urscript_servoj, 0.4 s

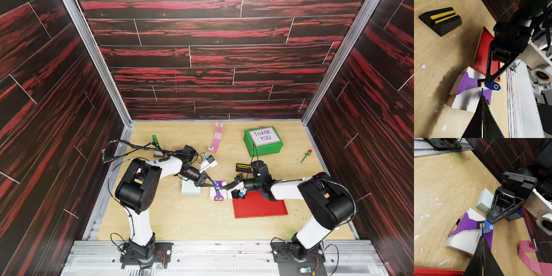R joints 28 96 32 27 -50 -75, 251 -24 69, 9 92 -39, 74 20 64, 2. L joints -24 108 61 -29 59 24, 264 31 72, -24 -84 -49, -73 -19 66, 2. Camera -123 50 883, 64 1 -77, 0 -100 -1
servoj([0.4839, 1.6814, 0.5574, 0.4669, -0.8740, -1.3060]) # right
rq_move(250) # right
servoj([-0.4251, 1.8876, 1.0643, -0.4975, 1.0383, 0.4189]) # left
rq_move(250) # left

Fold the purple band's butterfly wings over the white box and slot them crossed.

servoj([0.5625, 1.6509, 0.4562, 0.6632, -0.7019, -1.2131]) # right
rq_move(255) # right
servoj([-0.4237, 2.0413, 1.3036, -0.8469, 1.0914, 0.6528]) # left
rq_move(255) # left
